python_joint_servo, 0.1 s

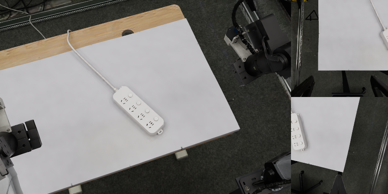R joints 10 79 89 -76 -2 -2, 292 -255 268, 40 10 -91, 22 -98 -1, 0. L joints 13 77 98 -83 6 11, 277 356 310, 47 0 -88, 1 -100 1, 93. Camera -39 129 1051, 39 -13 -91, -32 -95 0
right.servo_j([0.166, 1.374, 1.558, -1.335, -0.030, -0.043])
right.gripper.move(0.000)
left.servo_j([0.233, 1.347, 1.707, -1.457, 0.113, 0.191])
left.gripper.move(0.093)

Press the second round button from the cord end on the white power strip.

right.servo_j([0.281, 1.427, 1.520, -1.239, 0.008, 0.016])
